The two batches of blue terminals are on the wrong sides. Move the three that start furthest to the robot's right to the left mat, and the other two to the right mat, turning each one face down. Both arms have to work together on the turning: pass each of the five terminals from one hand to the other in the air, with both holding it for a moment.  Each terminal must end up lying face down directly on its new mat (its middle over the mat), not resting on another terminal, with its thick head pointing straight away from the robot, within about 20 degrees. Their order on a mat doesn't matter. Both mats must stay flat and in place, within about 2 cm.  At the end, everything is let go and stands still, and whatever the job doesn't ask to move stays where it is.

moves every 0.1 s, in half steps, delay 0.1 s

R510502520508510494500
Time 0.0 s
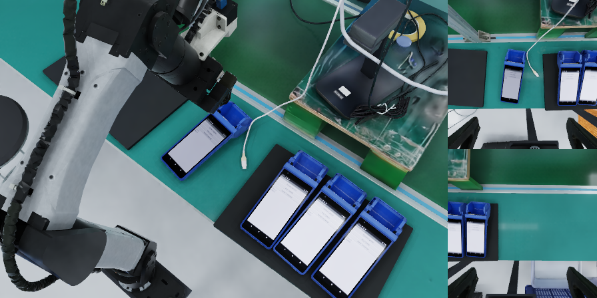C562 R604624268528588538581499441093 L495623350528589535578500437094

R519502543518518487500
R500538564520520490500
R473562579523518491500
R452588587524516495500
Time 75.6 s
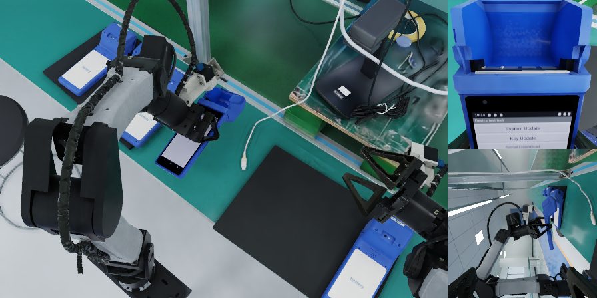C562 R558642325428499570498600499094 L493672359554584510573460444080

L604328466475476404490
L622348451473484406490
L630366438472492407490
L625386427471500412490
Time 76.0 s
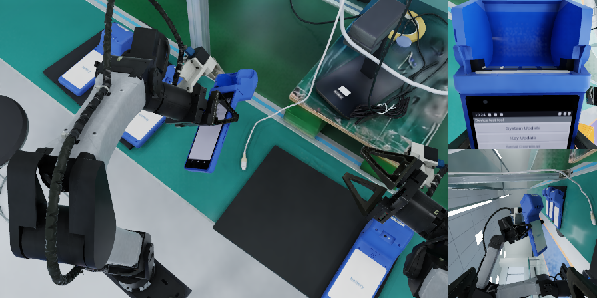C562 R558642325428499570498600499094 L505656353579561510560428464080

L614392432473504418490
L599388443482506424490
L590380450490508428490
L580374454494508430490
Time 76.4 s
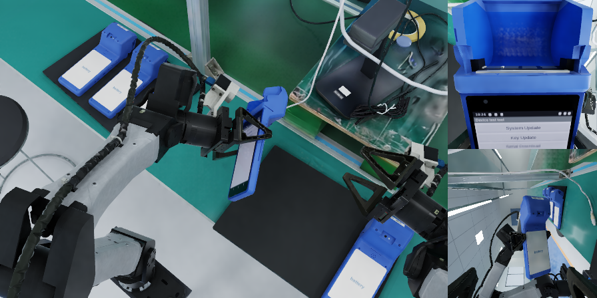C562 R558642325428499570498600499093 L522654339593536502536408488080

L573372454497508431490
L568396448495510442490
L567420442492510449490
L556432452499510458490
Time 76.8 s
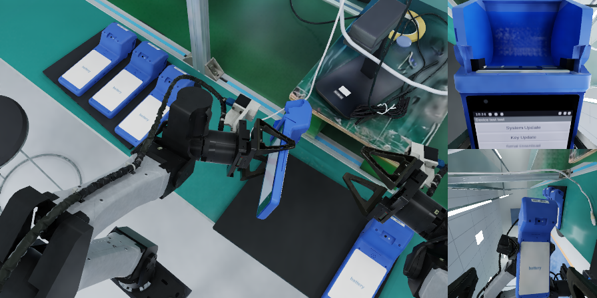C562 R558642325428499570498600499093 L533651329598517494517402504080

L545434470508506467490
L526418496519500469490
L516414508528496470490
L508420514529494472490
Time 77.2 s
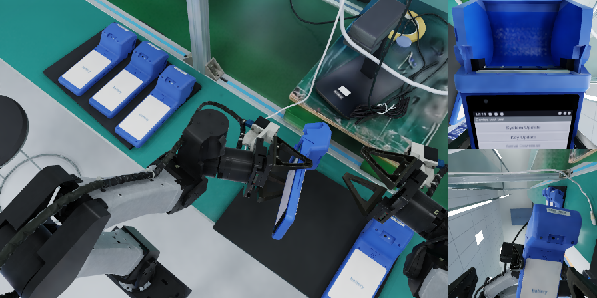C562 R558642325428499570498600499093 L539652322598511487513402515080

L507428513528494474490
L505430511527496476490
L506432508527496476490
L505436506526498478490
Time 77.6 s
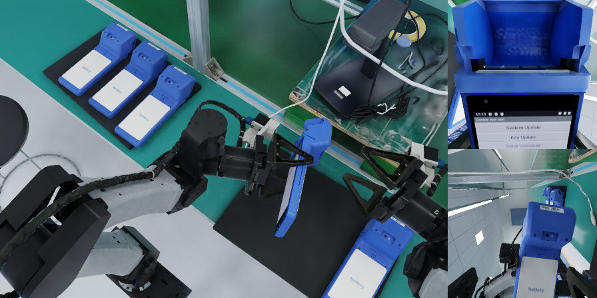C562 R558642325428499570498600499093 L539651323599509489511402514080

L504442505523498481490
L504450505520500483490
L504458505517500485490
L502470503513500491490
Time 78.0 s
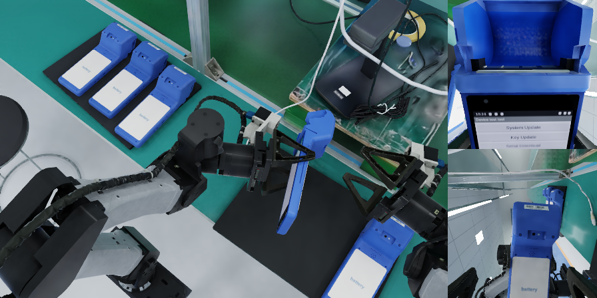C562 R558642325428499570498600499093 L540646323599504490505400507080

L501484502506500495490
hold
hold
L500504500
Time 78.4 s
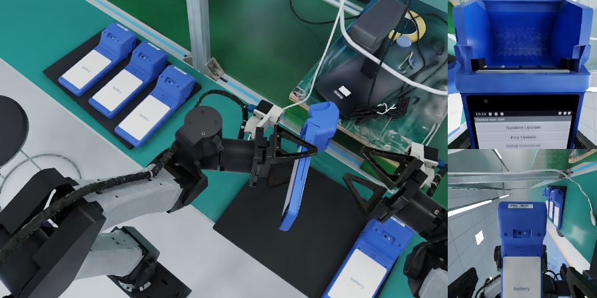C562 R558642325428499570498600499093 L540643324599501490501400503080

L500504500
L500504500
hold
L500504500
L500504500
L500504500
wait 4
R495498524500514500500
R488496548502526499500
R461496558502528499500
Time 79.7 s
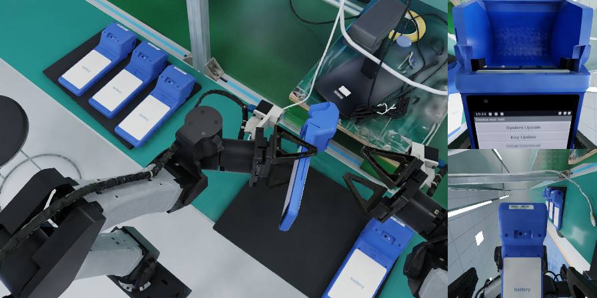C562 R558642326430499571498600499093 L540643324599501490501400503080

R435496560502524499500
R436496549502520499500
R451496538502518499500
R470494527502516499500
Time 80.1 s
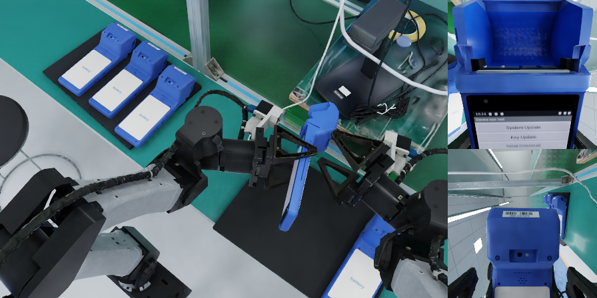C562 R547642333434500576498600499093 L540643324599501490502400503080

R479494518502512499500
R488494511502508499500
R495494506
R498494504
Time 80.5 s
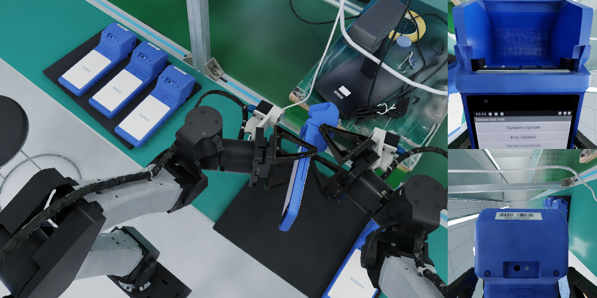C562 R543642335438500578498600498093 L540643324599501490502400503080

R497492502
R498492501502502499472
R497492500502502499472
R497492500502502499485
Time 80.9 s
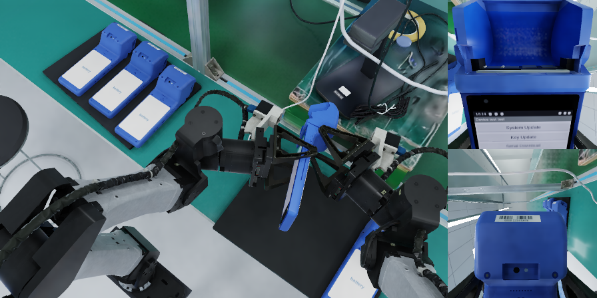C562 R543642336438500579499600498079 L540643324599501490502400503080

R497492500502502499488
R497492500502502499488
R497494500502502499488
R497492500
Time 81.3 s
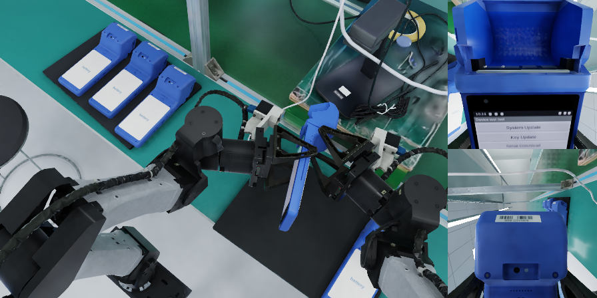C562 R543642336439501579498600498078 L540643324599501490502400504080

R497492500
R497492500
R497494500
R497494500
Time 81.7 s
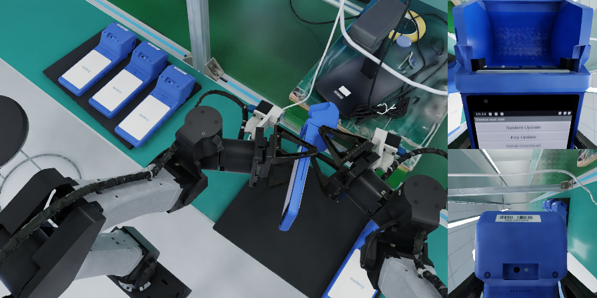C562 R543642336439501580499600498078 L540643324599501490501400504080

R497496500
R497496500
R499496498
R499496498
R499496498
R499496498
hold
R499496498
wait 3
L500502500500500500514
L497504500500500500514
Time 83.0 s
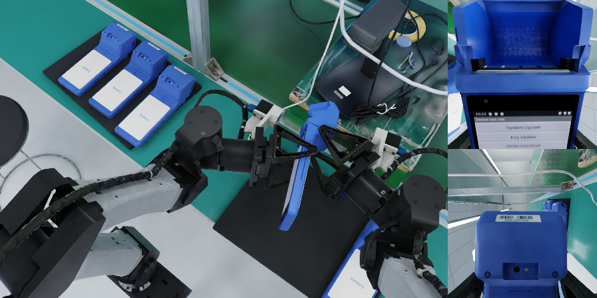C562 R543642336440501580499600498078 L540642324599501490501400503081

L497504500498500501511
R506492501 L498508501492500503500
R506492501 L495512496489502505500
R506494501 L493514490487506507500
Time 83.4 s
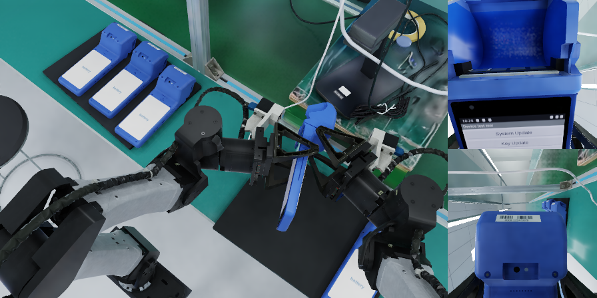C562 R543642336440501580500600498078 L540642323599500490500400499093

R504488499506498501490 L472518486484512509500
R504482499508498501490 L450524482481516509500
R518512497504502495490 L412518495485506506500
R530546498497508490490 L383516506488492504500
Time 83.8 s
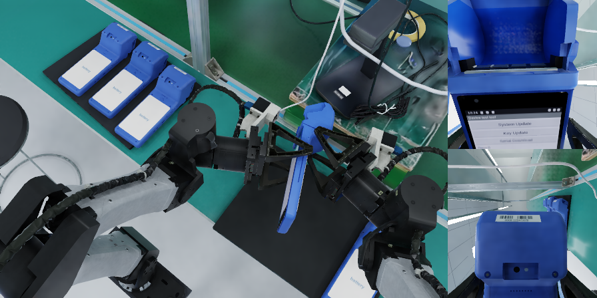C562 R542642335437500578499600499078 L536641323599500487500400499093

R546586492484518477490 L397516508488488504500
R562620487471530467490 L425520505488490504500
R558602485466536453490 L463538497477500509500
R550566481469536441490 L484546495473504510500
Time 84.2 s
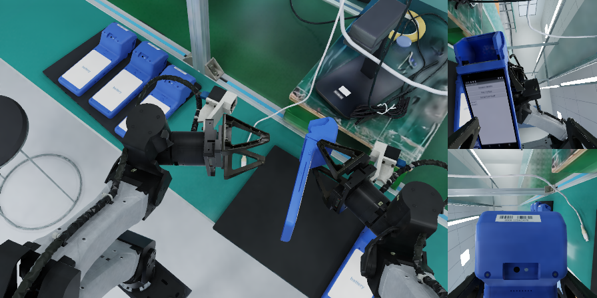C562 R546654333444513582509599490078 L520637326600497496497400491093

R544528478474534430490 L493542493473504507500
R542514479478530425490 L496538495476502508500
R537518483471528422490 L498536497476500508500
R542520487468528422490 L497534500477500506500
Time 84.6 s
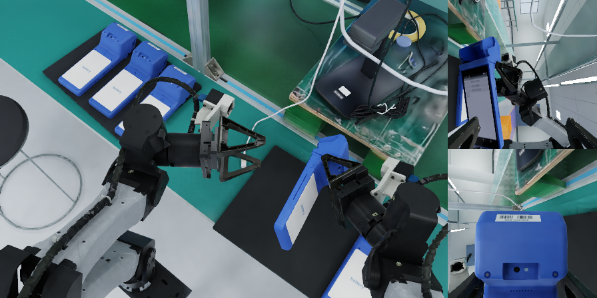C562 R552660329467539586536589473078 L519638326600498495498400494093

R548512488468528419490 L497530500479500505500
R549504486469526416490 L497522500485500503500
R551494488471524415490 L500512500490500503500
R549486489471524415490
